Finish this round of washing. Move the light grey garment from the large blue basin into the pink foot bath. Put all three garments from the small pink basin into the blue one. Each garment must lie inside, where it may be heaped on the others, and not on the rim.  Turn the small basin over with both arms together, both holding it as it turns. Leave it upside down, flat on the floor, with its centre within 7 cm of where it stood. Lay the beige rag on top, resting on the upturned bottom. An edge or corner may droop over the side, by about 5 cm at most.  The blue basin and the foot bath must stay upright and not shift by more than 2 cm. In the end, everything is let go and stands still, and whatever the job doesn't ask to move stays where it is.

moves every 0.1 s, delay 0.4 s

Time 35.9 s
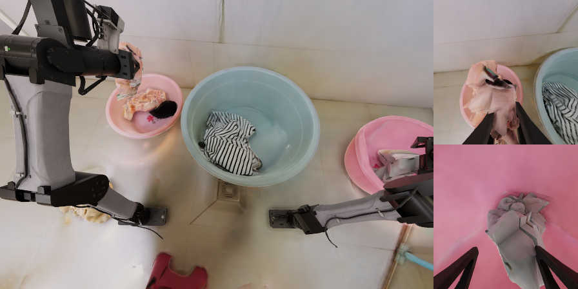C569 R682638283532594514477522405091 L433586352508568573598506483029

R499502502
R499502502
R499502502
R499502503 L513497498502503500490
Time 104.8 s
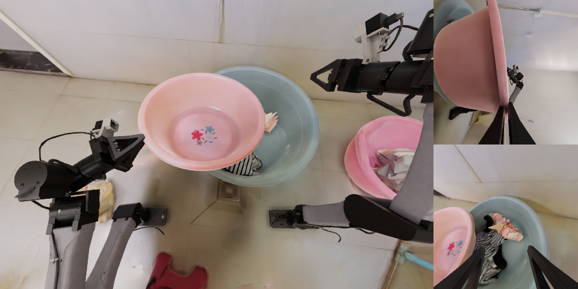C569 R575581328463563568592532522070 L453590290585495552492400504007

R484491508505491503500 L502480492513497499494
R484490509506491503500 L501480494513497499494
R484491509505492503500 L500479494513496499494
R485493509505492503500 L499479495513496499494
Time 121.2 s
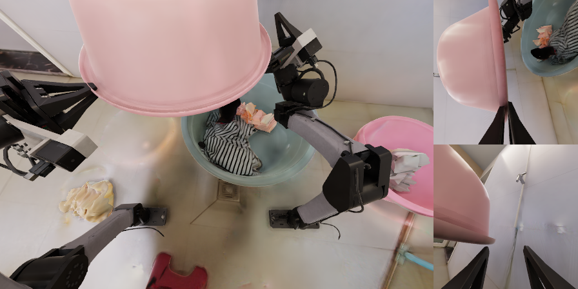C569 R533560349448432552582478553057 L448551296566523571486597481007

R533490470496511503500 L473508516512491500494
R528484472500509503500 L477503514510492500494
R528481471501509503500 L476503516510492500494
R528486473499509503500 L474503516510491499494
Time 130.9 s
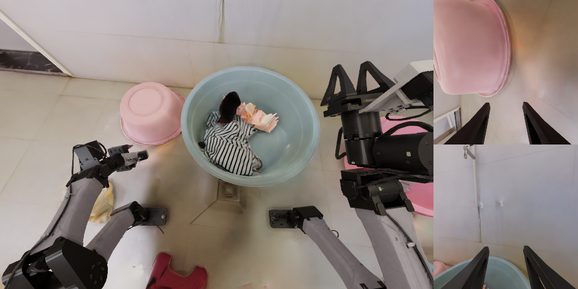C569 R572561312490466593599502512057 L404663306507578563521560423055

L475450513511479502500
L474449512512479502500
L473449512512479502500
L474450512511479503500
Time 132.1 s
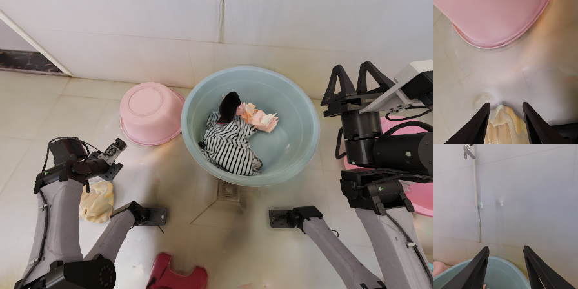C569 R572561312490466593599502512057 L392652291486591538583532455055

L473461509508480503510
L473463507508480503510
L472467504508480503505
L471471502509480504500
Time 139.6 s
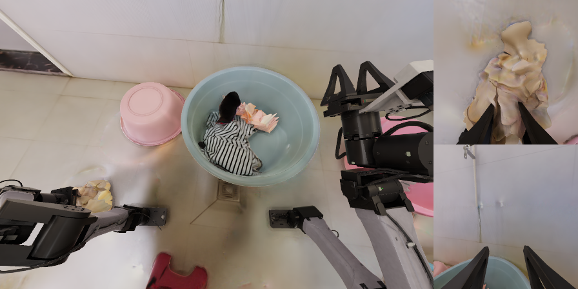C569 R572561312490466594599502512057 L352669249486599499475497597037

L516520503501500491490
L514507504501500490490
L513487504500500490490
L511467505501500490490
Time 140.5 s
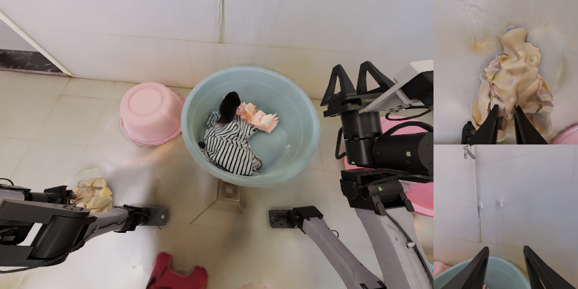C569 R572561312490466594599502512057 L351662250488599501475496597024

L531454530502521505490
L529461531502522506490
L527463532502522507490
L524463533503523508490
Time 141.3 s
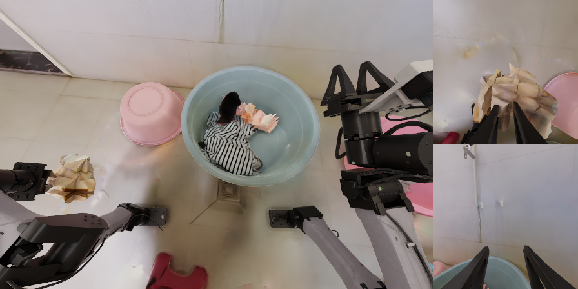C569 R572561312490466594599502512057 L359627268475596513508488599024

L514473523503516508490
L508485514501510505490
L504493507500505503490
L502498504499503501490
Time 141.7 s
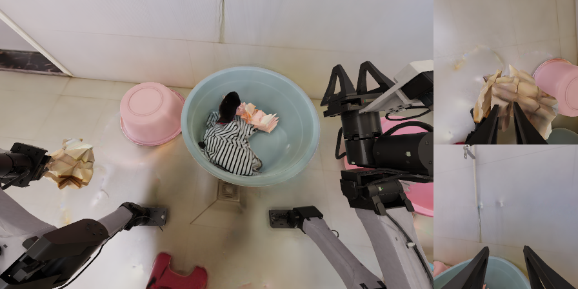C569 R572561312490466594599502512057 L364615279470592525532485593024

L501498503
L500498504
L500498504
L499499504
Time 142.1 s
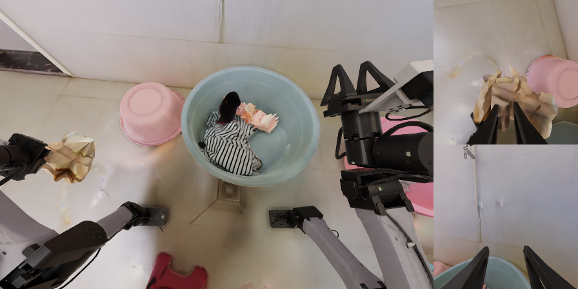C569 R572561312490466594599502512057 L367610283468590530542485590024

L499500503
L498500502
L498501501
L497501500
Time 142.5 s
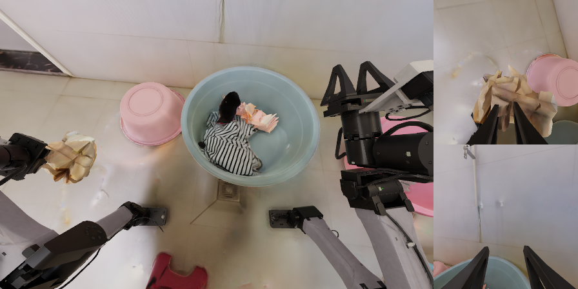C569 R572561312490466594599502512057 L367610284468590531543485589024

L498501500
L498501500
hold
hold
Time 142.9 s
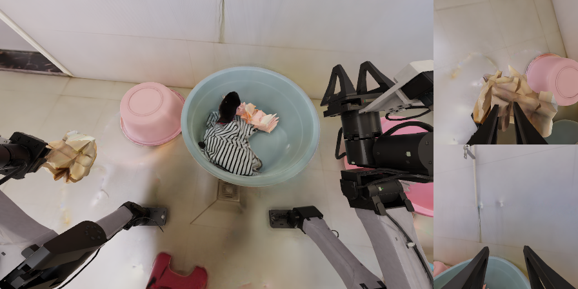C569 R572561312490466594599502512057 L367609284468590531544485589024

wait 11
L504499511500504501490
L510498521500508502490
L516496534500513502490
L517493539501515503490
L514490536502513503490
L514488536502513504490
L515488537502514504490
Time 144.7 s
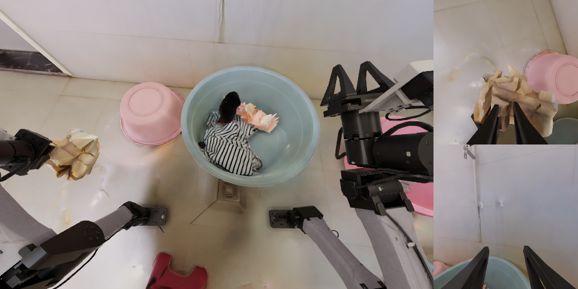C569 R572561312490466594599502512057 L369610288470590531550487586024

L516489537502515504490
L516490538502516504490
L517489538501517504490
L516489537502517504490
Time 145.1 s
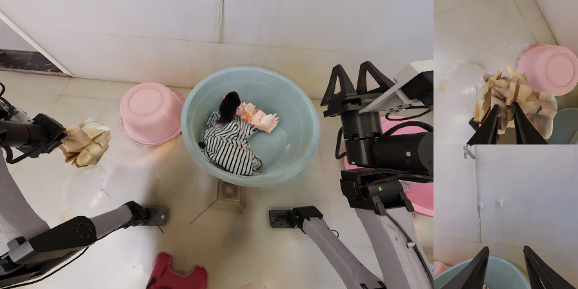C569 R572561312490466594599502512057 L375609301474590536563488576024

L518490538502516503490
L520493538502516503490
L522493540502517503490
L523495540503517503490
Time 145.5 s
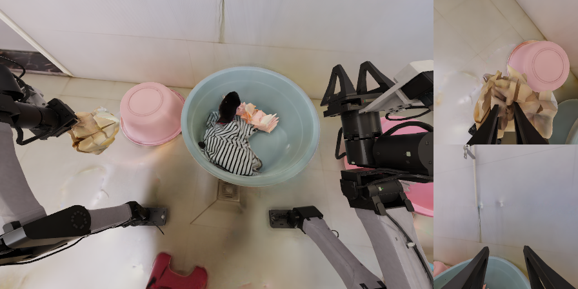C569 R572561312490466594599502512057 L381608314478589540576489564024

L522496541504516504490
L523497542505515504490
L517496531504511503490
L517496531505510503490
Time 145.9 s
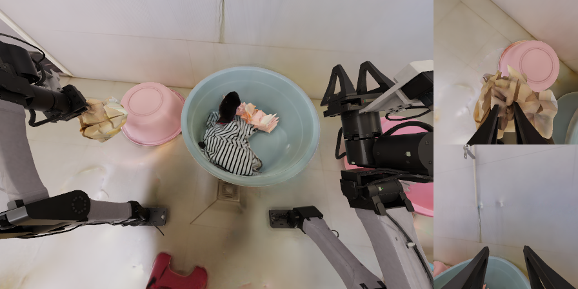C569 R572561312490466594599502512057 L387607326483588544586492551024

L518496534506510503490
L522497541507512503490
L518497533506510502490
L517498533506510502490
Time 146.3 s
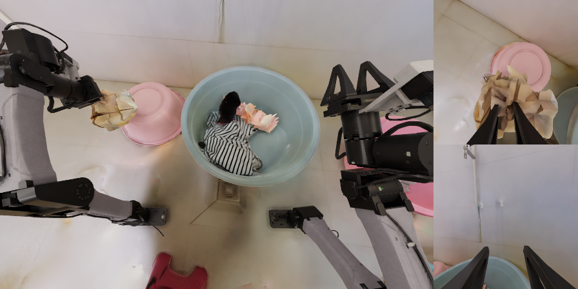C569 R572561312490466594599502512057 L393608338486587547592494538024

L518497535506510503490
L523497542507512503490
L519498533506510502490
L516508528502509502490
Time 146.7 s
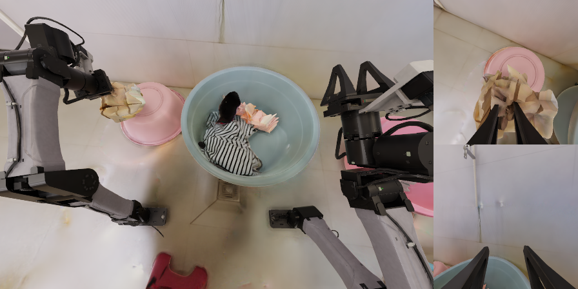C569 R572561312490466594599502512057 L399610347489586551596495529024

L514514527500509502490
L515517528499510502490
L513528522495509502490
L509534515492508501490
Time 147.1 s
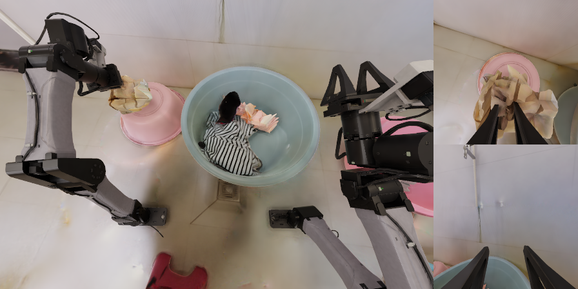C569 R572561312490466594599502512057 L404612358492584554598497520024

L506534508491506500490
L505533505491505500490
L505537498488504499490
L504542495486503499490
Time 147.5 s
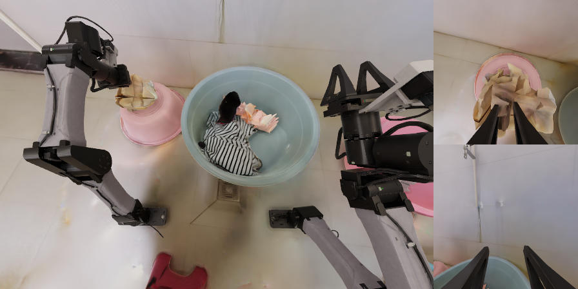C569 R572561312490466594599502512057 L407619365493585552599500513024

L504547493484502498490
L504546491484501498540
L504543489484501498540
L504530486486501498538
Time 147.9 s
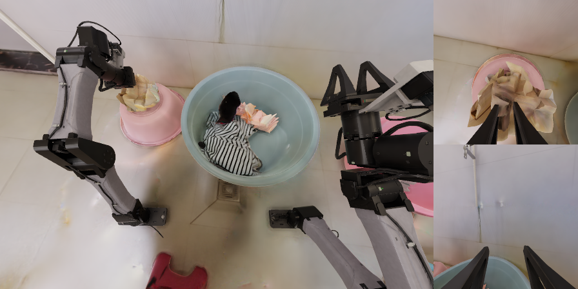C569 R572561312490466594599502512057 L408624369494586551600502509023

L504520486489501498508
L504519485489501498500
L504517487490501498500
L504512489493501498500
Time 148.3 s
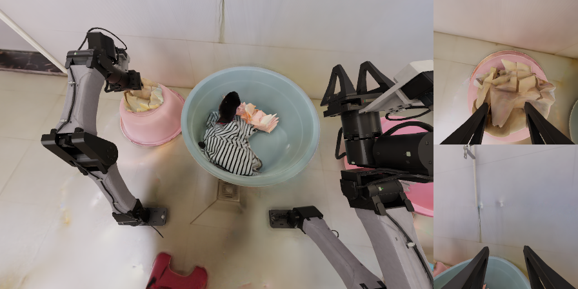C569 R572561312490466594599502512057 L408631371494588547600502509063

L504508492495501499500
L504493490498501499500
L504479487502501499500
L504457482506501499500
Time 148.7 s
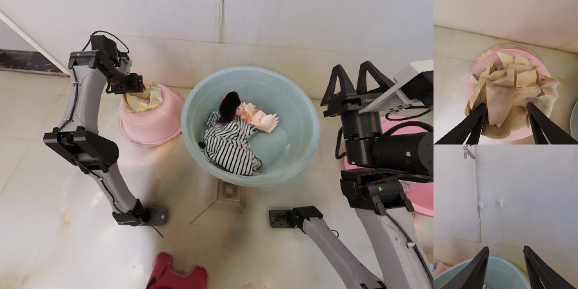C569 R572561312490466594599502512057 L408634369494590542600502509068

L504437476511501500500
L504418469516501500500
L504427475515501500500
L503425475517501501500
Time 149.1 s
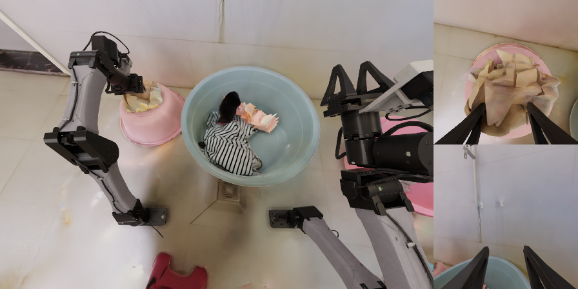C569 R572561312490466594599502512057 L408634368494591541600502509068

L503431472517501501500
L503427467518500501500
L503427467518500501500
L503434469517500501500
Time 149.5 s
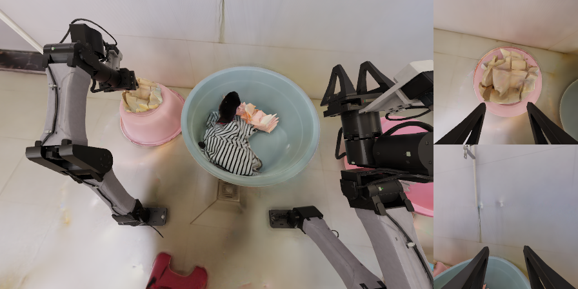C569 R572561312490466594599502512057 L409618360495588547600502508068

L502455481512500500500
L501470490509500500500
L501477496508500500500
L500479497508500500500
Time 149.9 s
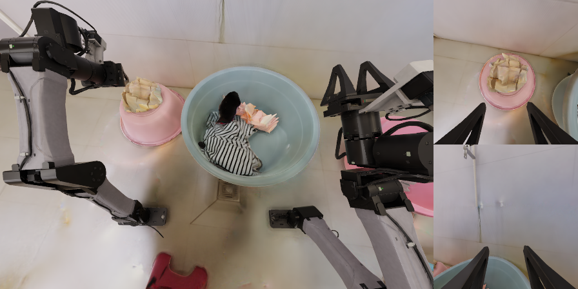C569 R572561312490466594599502512057 L409601352494582557600501508068

L501478498509500500500
L500478498509500500500
L500480499508500500500
L500483501507500500500
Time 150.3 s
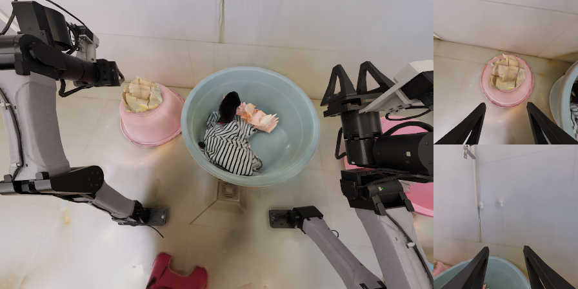C569 R572561312490466594599502512057 L409597349494580559600501508068

L500491504505500500500
L499496505503500500500
L499498504
L499500502
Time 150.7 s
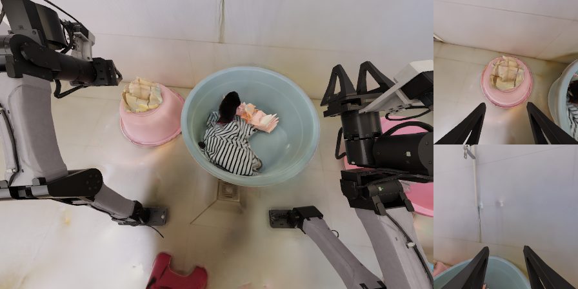C569 R572561312490466594599502512057 L410593347494578562600501508068

hold
hold
hold
hold
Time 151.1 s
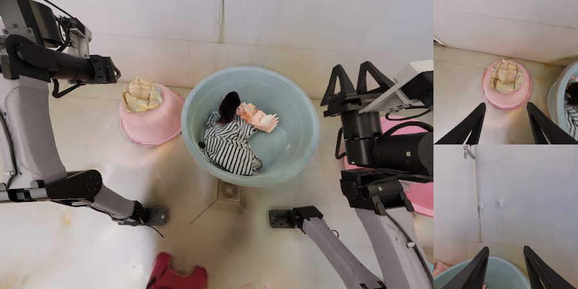C569 R572561312490466594599502512057 L410591348494576565600501508068

hold
hold
hold
hold
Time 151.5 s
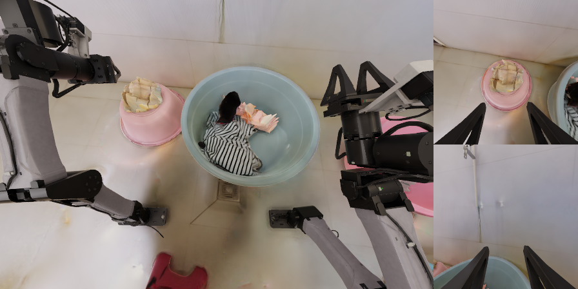C569 R572561312490466594599502512057 L410591348494576565600501508068

hold
hold
hold
hold
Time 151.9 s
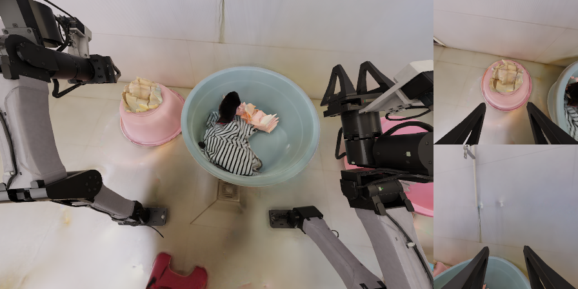C569 R572561312490466594599502512057 L410591348494576565600501508068

hold
hold
hold
hold
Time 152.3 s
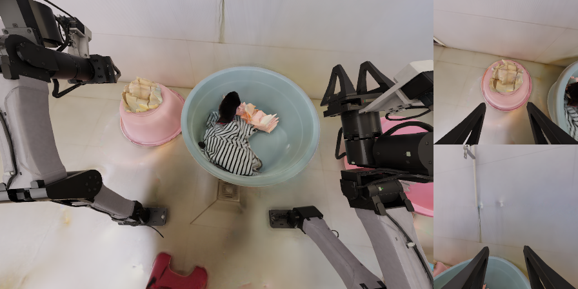C569 R572561312490466594599502512057 L410591348494576565600501508068

done
